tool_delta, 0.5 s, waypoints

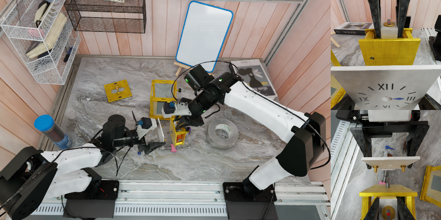R 59 638 349, -56 82 -15, -25 0 97, 20. L -5 699 336, 93 25 26, 26 1 -97, 80. Camera 839, 2 84 54, 100 -2 0

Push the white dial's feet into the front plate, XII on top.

R500500499500500500480 L500500500500500500459
